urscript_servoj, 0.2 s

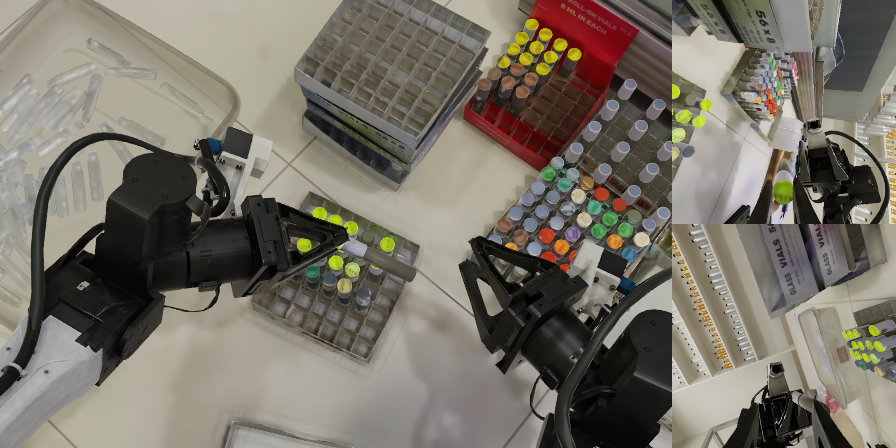R joints -13 64 29 12 -60 87, 308 -133 217, 64 75 -18, -33 5 -94, 35. L joints -17 71 41 2 43 -68, 300 3 212, 43 -83 -35, 13 -33 94, 13. Camera 52 -58 970, 33 7 -94, 22 -98 0
servoj([-0.2250, 1.1105, 0.5027, 0.2113, -1.0470, 1.5247]) # right
rq_move(157) # right
servoj([-0.3000, 1.2379, 0.7071, 0.0309, 0.7422, -1.1904]) # left
rq_move(220) # left

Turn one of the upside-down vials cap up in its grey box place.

servoj([-0.2503, 1.1363, 0.4985, 0.2314, -1.0495, 1.5316]) # right
rq_move(156) # right
servoj([-0.3280, 1.2713, 0.7887, -0.1082, 0.7262, -0.8631]) # left
rq_move(255) # left
